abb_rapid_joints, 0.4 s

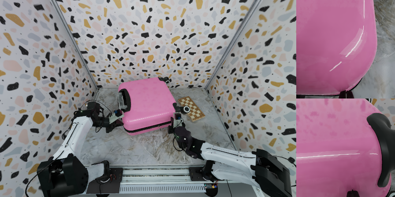R joints 53 69 26 22 43 15, 290 -111 173, 96 14 -26, 15 -99 1, 0. L joints 10 76 59 -65 48 77, 251 219 183, 21 -73 -65, -95 -31 3, 0. Camera -58 62 802, 64 -2 -77, -1 -100 1
T_ROB_R: MoveAbsJ [52.8,69.4,25.9,22.2,42.7,14.6], vmax, fine, tool0;
T_ROB_R: g_MoveTo 0.0;
T_ROB_L: MoveAbsJ [9.6,75.6,59.1,-65.0,48.1,76.5], vmax, fine, tool0;
T_ROB_L: g_MoveTo 0.0;

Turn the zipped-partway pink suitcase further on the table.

T_ROB_R: MoveAbsJ [55.5,65.0,24.7,17.4,45.4,15.8], vmax, fine, tool0;
T_ROB_L: MoveAbsJ [13.1,75.4,60.1,-68.7,48.0,81.8], vmax, fine, tool0;
